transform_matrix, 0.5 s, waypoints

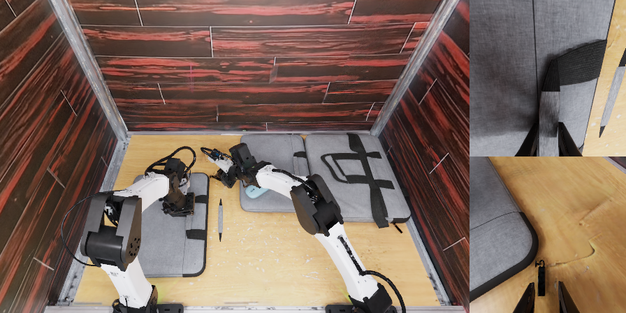R 488 123 34, 37 66 -66, 87 -49 1, 26. L 316 223 46, 7 -22 -97, 2 -97 22, 18. Camera -124 50 905, 63 1 -78, 1 -100 -1
right matrix: 0.315 0.873 0.371 0.488 0.575 -0.487 0.657 0.123 0.755 0.007 -0.656 0.034; gripper: 0.026
left matrix: 0.997 0.025 0.074 0.316 0.041 -0.974 -0.221 0.223 0.066 0.224 -0.972 0.046; gripper: 0.018

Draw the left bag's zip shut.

right matrix: 0.344 0.864 0.366 0.487 0.585 -0.503 0.636 0.129 0.734 -0.005 -0.679 0.018; gripper: 0.025
left matrix: 0.996 0.044 0.075 0.318 0.060 -0.973 -0.223 0.223 0.063 0.227 -0.972 0.044; gripper: 0.000
